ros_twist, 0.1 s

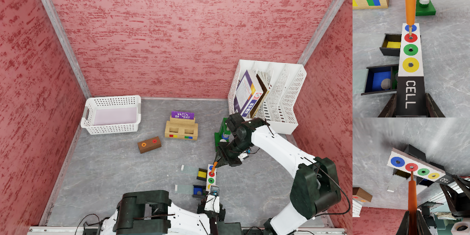R 250 -113 135, -15 47 -87, -94 -33 -2, 12. L 135 -87 42, 81 -15 -57, -18 -98 1, 38. Camera -128 71 884, 64 -2 -77, 0 -100 2

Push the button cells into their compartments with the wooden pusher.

right_twist: {linear: {x: 0.002, y: 0.000, z: 0.004}, angular: {x: 0.00, y: 0.00, z: 0.00}}
right_gripper: {position: 0.000}
left_twist: {linear: {x: 0.000, y: 0.000, z: 0.000}, angular: {x: 0.00, y: 0.00, z: 0.00}}
left_gripper: {position: 0.000}
